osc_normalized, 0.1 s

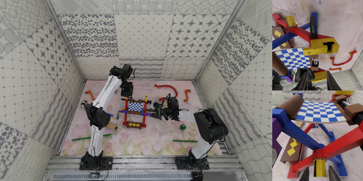R 311 -46 96, 12 93 -34, 99 -11 3, 34. L 380 90 226, 10 -29 -95, 98 -13 14, 33. Camera -118 57 881, 64 -1 -77, 0 -100 0

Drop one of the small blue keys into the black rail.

[0.001, -0.003, -0.002, 0.000, 0.000, 0.000, 0.28, 0.001, -0.001, -0.004, 0.000, 0.000, 0.000, 0.26]
